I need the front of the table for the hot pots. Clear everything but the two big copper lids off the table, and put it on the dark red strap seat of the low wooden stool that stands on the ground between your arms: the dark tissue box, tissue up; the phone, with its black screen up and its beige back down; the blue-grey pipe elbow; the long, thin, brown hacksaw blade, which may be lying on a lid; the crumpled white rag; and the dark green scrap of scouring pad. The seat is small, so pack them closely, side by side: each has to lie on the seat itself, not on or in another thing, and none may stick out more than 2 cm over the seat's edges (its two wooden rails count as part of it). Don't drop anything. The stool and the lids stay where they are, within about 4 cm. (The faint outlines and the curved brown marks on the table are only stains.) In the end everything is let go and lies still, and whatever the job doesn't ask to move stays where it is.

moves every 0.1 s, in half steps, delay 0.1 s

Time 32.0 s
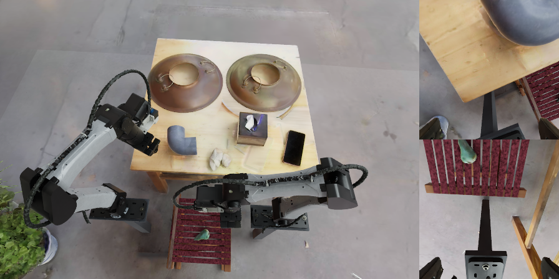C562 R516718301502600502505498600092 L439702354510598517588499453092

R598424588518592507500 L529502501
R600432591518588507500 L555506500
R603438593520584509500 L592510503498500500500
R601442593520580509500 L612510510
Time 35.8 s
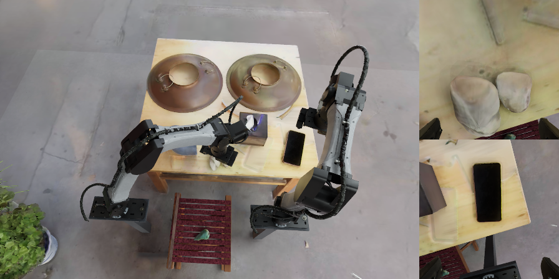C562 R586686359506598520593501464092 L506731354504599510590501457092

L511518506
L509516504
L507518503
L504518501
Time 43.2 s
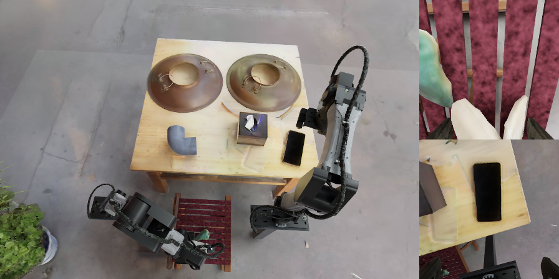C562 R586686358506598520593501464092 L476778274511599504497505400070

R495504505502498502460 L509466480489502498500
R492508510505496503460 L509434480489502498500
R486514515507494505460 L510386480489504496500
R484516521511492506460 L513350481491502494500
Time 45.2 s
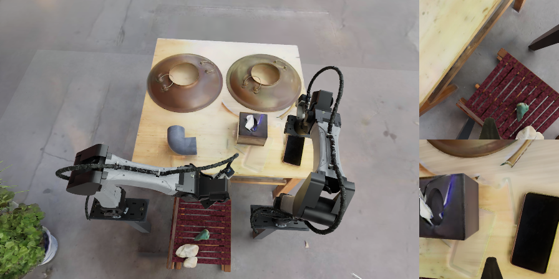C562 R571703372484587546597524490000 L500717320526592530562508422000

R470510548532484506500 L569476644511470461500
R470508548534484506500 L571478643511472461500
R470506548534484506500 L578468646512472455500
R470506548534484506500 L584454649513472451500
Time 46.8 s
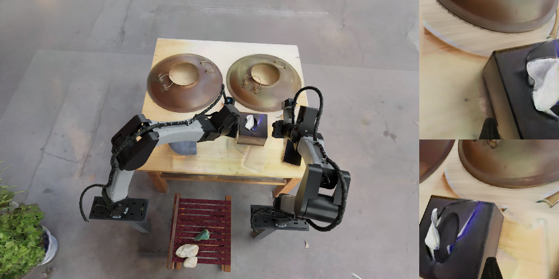C562 R561714384469567567594530514000 L522720387542572555590476463000

R491498508504496501500 L522458510507502484500
R495498505 L514466508506500489500
L507474505503500493500
L503480504
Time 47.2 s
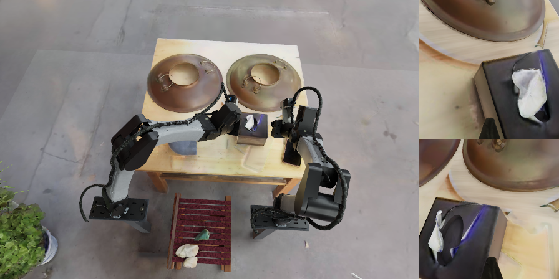C562 R560714385467565568594530516000 L525716388547568556588472461000

L500486502
L496490501
L496492501
L496492501
L496494501
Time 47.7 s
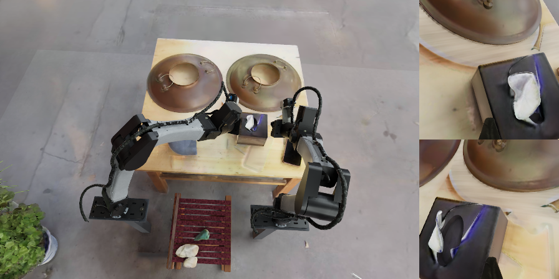C562 R560714385467565568594531517000 L525715388548567556587471461000

L496496499
hold
L498504498
L498506498
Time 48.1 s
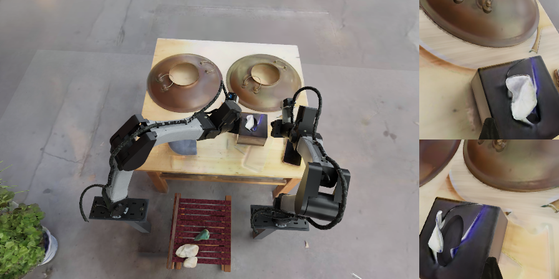C562 R560714385467565568594530517000 L525714389548567557587470461000

L498508498
L498508498
L498506498
L498506498
L498506498
L498504500
L500504500
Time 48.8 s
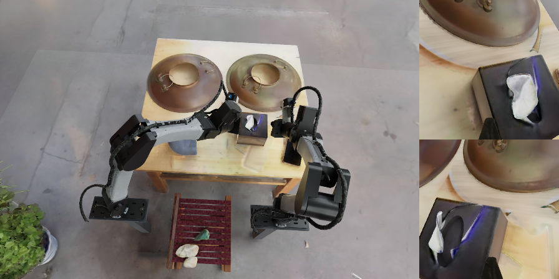C562 R560714385467565568594530517000 L525714388548567557587470461000

L500504500
hold
R498522502 L502526502
R499544506500498500500 L506548501500498500500
R497564507 L507568503
R496574501 L507588503
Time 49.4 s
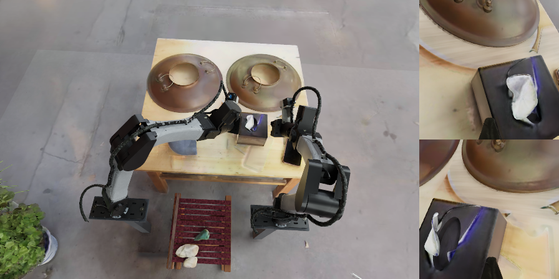C562 R560717386467566568594531517000 L525714389548566557587470461000

R496570499 L504598501
R496560503508498499500 L502594500
R493536505508498499500 L508564501
R487518505508498499500 L516540501
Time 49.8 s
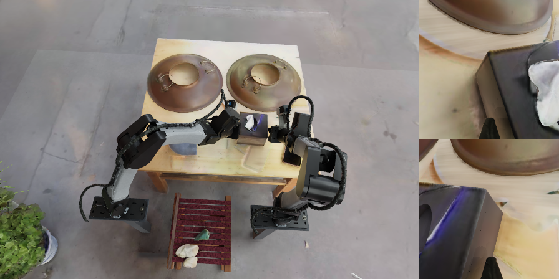C562 R560729386466567566594532516000 L525726388547568556588471462000

R483500505508498499500 L520524500
R482502499 L522518500
R474506493501498504500 L536506495503502493500
R467506488499494508500 L550494487504506489500
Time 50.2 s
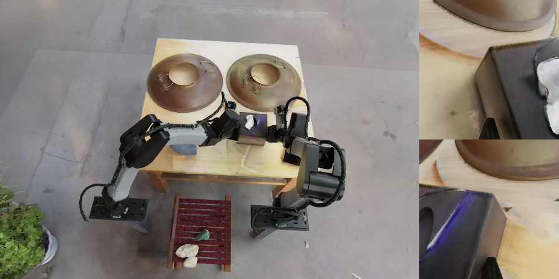C562 R558728387466565567594530519000 L526728389547568556588470462000

R456506484500488510500 L561484477503512483500
R445504480499482514500 L577474467504518477500
R445504480499482514500 L575474468504518477500
R447504479499482514500 L575474468504518479500
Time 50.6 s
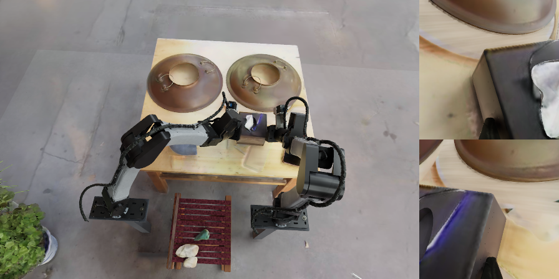C562 R558728388467565568594529518000 L527728389547567558588470463000

R447504479499482514500 L573474468504518479500
R447504477499482514500 L573474468504518479500
R446472485505482515500 L578436473505518475500
R448442495509482515500 L583398477509516470500
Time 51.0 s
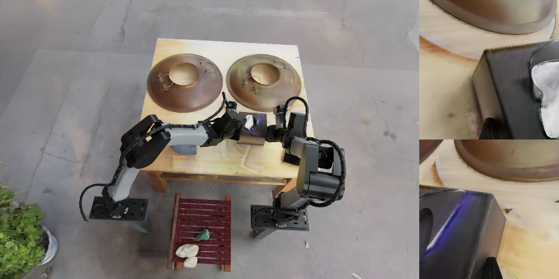C562 R558728388467565568594529518000 L527728389546567558588471464000

R439430479509480515500 L574394458509518470500
R429426468507480515500 L564396437509518470500
R422446451503478516500 L557400424508518468500
R421470445499478518500 L554414419506520468500
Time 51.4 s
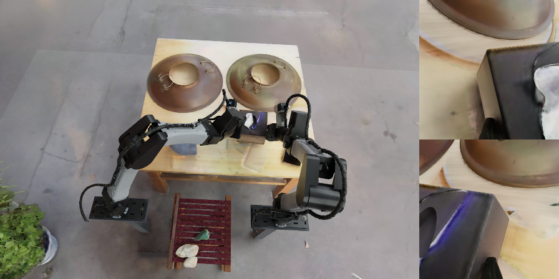C562 R557721386468564569594527519000 L526723389545567559589471465000

R425490445497480519500 L559428424504522469500
R429500446495480519500 L564436429504522469500
R435498459497480519500 L571436442504522469500
R437490465501480518500 L571428446506520466500
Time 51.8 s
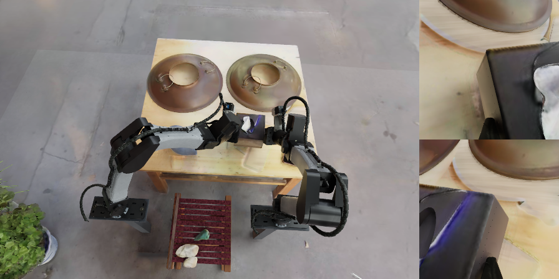C562 R554720381468565569594527519000 L523721383544568559590472466000

R437488469504480520500 L570424448508520464500
R435486465504480520500 L567424447508520464500
R437486467503478518500 L568424449508520464500
R439484469503480518500 L570422450507520462500
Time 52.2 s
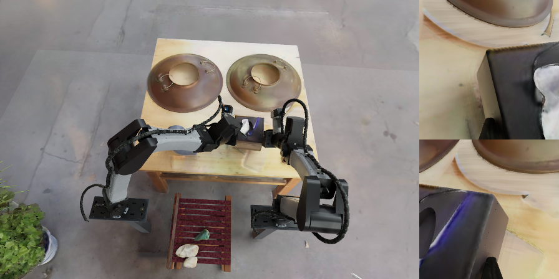C562 R552720377468566568594528518000 L521721380543568559590473466000

R439486469503480518500 L571422452507520462500
R442486474503480518500 L573424456507520462500
R445488480503480518500 L576426462508520464500
R448490483503480518500 L579426465510520464500
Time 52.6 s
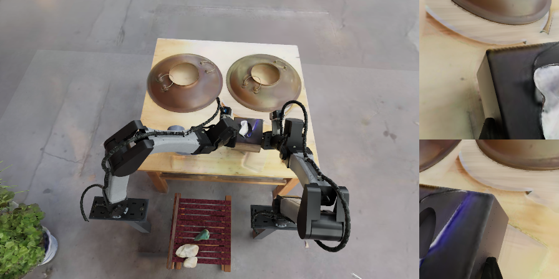C562 R551719375467566568594528518000 L520720378543568559590473466000

R448490483503480518500 L579428467510520464500
R448490483503480518500 L579428467508520464500
R446490484503480518500 L579428467507520462500
R446490485503480518500 L579428467507520462500
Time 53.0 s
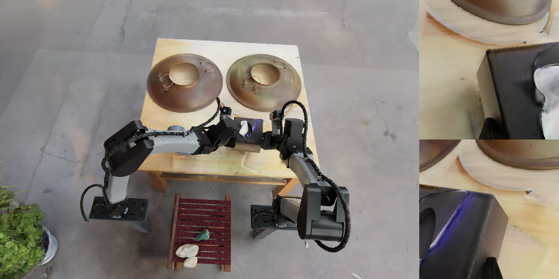C562 R551719375467566568594528518000 L520720378543568559590473466000

R448490485503480518500 L579428467507520462500
R448488485503478518500 L579428467507520462500
R448490485503478518500 L579428467507520462500
R439488469506478519500 L572426452509522460500
R432486453508480521500 L566424437508524458500
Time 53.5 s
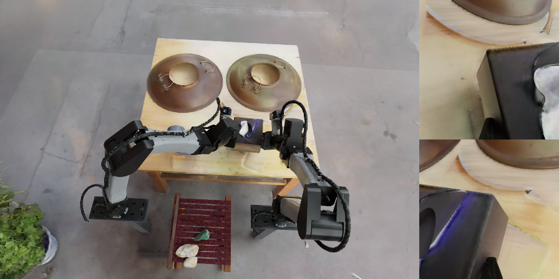C562 R551720375468566568594528518000 L520720378543568559590473466000

R420484431508480521500 L551424415508524458500
R414482422508480519500 L543420405508522456500
R426482442506482519500 L555418423508520456500
R428484442504484520500 L555420421508520454500
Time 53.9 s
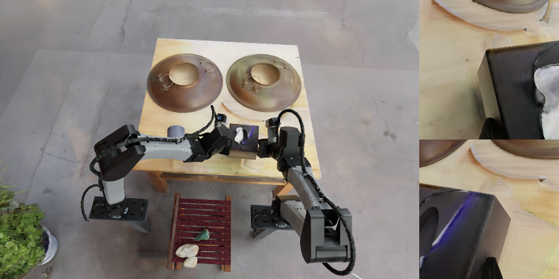C562 R545719366465564569594528521000 L514721369544568559589473465000

R428486438504486520500 L553422415505520452500
R431488446504484520500 L557424422506520454500
R430484442504486522500 L556420418503518453500
R428478442504488524500 L553420415503518451500
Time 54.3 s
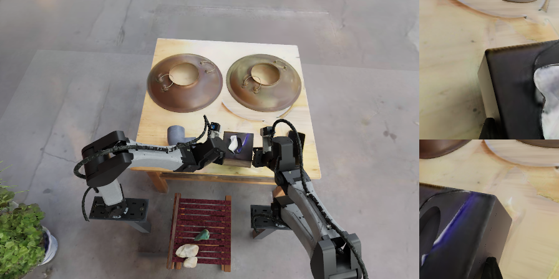C562 R540718358465563569593528522000 L509721361545567559589472464000

R434484449504486522500 L555424423501518453500
R433478445503490526500 L554422419501518451500
R431476446503494526500 L552424417500518453500
R432476452503490526500 L553430421500518455500
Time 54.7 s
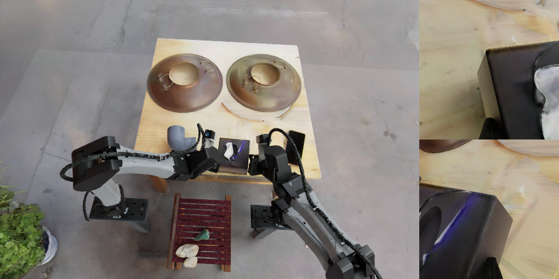C562 R535718349464563569593528523000 L504721352545567559589472464000

R430470450502494530500 L552428417498518454500
R428462450501500536500 L553424415497516450500
R427456457503498536500 L555426421497516452500
R424450453501502540500 L556420418494514448500
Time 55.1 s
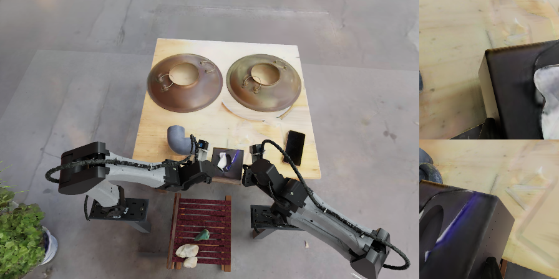C562 R529719339461564566592528526000 L497722343545568558589473463000

R422444453497510541500 L558416418494512444500
R419442458498508543500 L557420424494512446500
R414440455497512547500 L554422419492510445500
R411440449495518552500 L553420415490508445500
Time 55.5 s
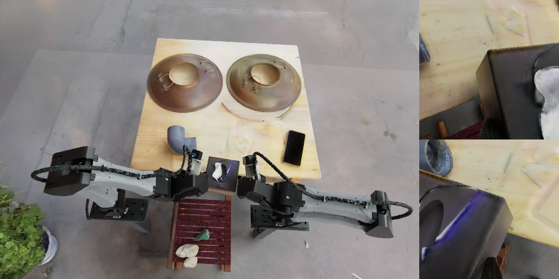C562 R524721330463567564593525528000 L493722334547567557588472461000

R412440453496516554500 L555424421490508445500
R409442446494518556500 L550426418488506445500
R404444441495520560500 L547428414486504444500
R405440446495516560500 L549430424484502446500
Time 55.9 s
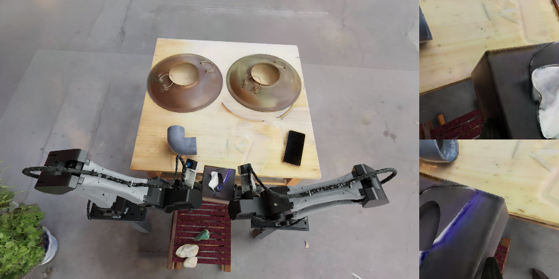C562 R520721321465569564594523527000 L489721324550566556586471459000

R398450444495516560500 L540440421484500448500
R396456442495516562500 L536448420482496448500
R399454448497514560500 L540450430484496448500
R391466451497514562500 L539472436483494450500
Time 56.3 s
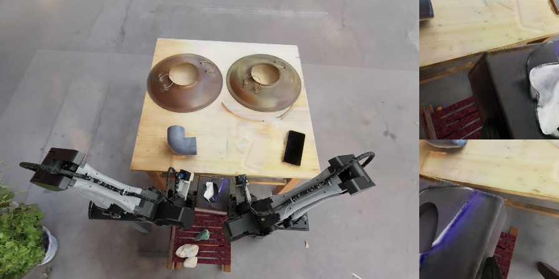C562 R516724313466569564594522525000 L484722315552566554585469457000

R383476452496512566500 L538490442485492450500
R389474460496510566500 L542488452487492454500
R398490474499506561500 L546500463487492454500
R406504489500506557500 L550504472485492452500
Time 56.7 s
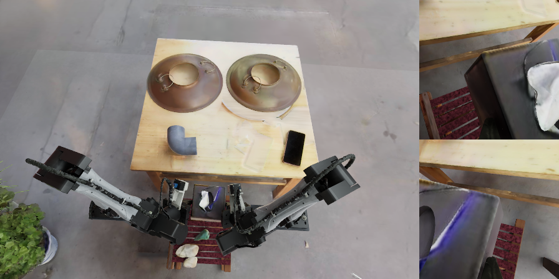C562 R512729308468570564595523522000 L480727309553566553584467458000

R413504494504504554500 L556498473487494452500
R416514499504504552500 L562502472487496450500
R417518503503504550500 L566506472486498448500
R415524503503504550500 L568514473488498447500
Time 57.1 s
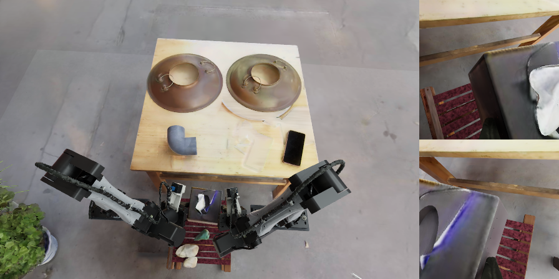C562 R509737307465569563594527521000 L477737309552566554585467459000

R416524499505504550500 L572512470486498448500
R420522498505504550500 L576510472486498448500
R422518498503504548500 L578508471487498450500
R424496498503504548500 L580486471487498450500
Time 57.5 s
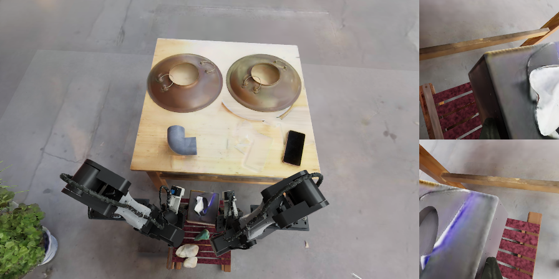C562 R507749308466569564594527521000 L476749310552566554585466459000

R426492497503502548500 L582482473487498450500
R426490497503502548500 L580480473487500450500
R426494497503502548500 L582484473487500452500
R426484497502504546500 L582476473487500454500
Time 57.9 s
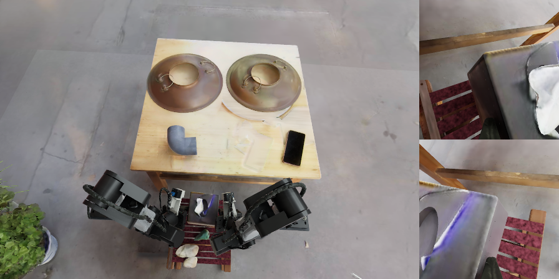C562 R507756308465569563594528522000 L476755310553565554584465459000

R426478495502504546500 L584470472487500452500
R426476495502504546500 L584468470487500452500
R426476493502504546500 L586470468487500452500
R424476494501504549500 L586468468487500452500
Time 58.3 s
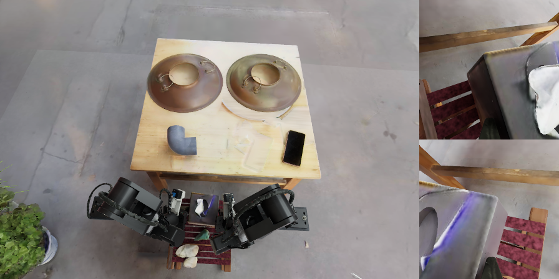C562 R507760309465569564594527521000 L476759311554565554584465459000

R424474494501504549500 L588466468485500452500
R424476494501504549500 L590466467485498452500
R426472493502504546500 L590462467485498452500
R426466493502502546500 L590458467485498452500
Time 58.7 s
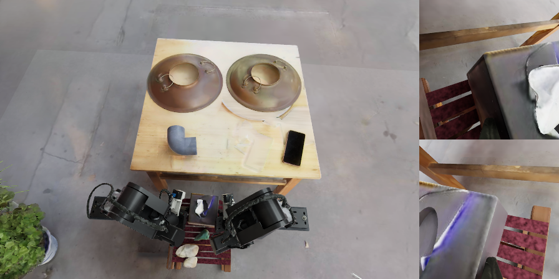C562 R507763309465569564594528521000 L476762311554565554584465459000

R428460493502502544500 L591454467487498452500
R428458493502502544500 L591452467487498452500
R427458491502504544500 L591452467487498452500
R425458491502504546500 L590452467487498452500
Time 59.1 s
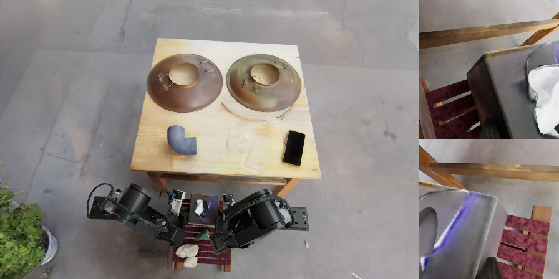C562 R507763309465569563593528521000 L476763311554565554584465459000

R425458491502504546500 L590452467487498452500
R426458493502504546500 L590452467487498452500
R426458493502504546500 L590450467487498452500
R426456493502504546500 L590450467487498452500
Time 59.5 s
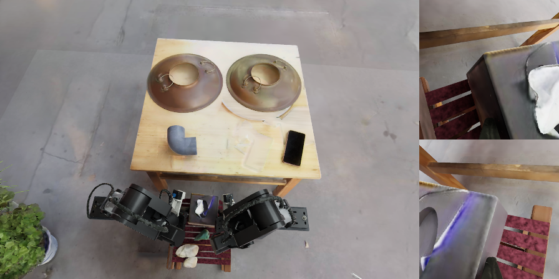C562 R507763309465569563593528521000 L476763311554565554584465459000

R435462502508504543500 L592460469489498449500
R443470511516504542500 L596470470490498447500
R443468509516504544500 L596468470490498447500
R436470508514504544500 L596466468488498447500
R431470503509504547500 L596464468487500450500
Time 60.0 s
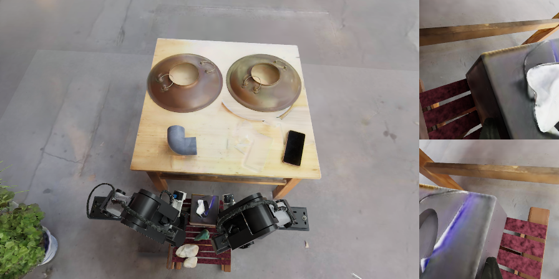C562 R508766310465567565594527522000 L477765311555564554583463459000

R429470499507504548500 L594464468487500452500
R424470494505504548500 L591466467487500452500
R419472489501504549500 L589468465487500454500
R416474485499504549500 L589472463487502454500
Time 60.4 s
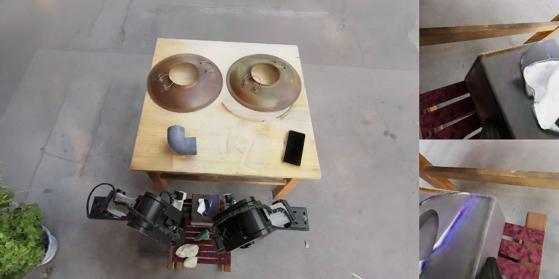C562 R509767312465564568594526523000 L478767312556562555583461459000

R411478482497502549500 L588476461486502456500
R406480477495502550500 L586478460484504456500
R402482475493502550500 L584480458482504459500
R402478473491502550500 L583478456480504459500
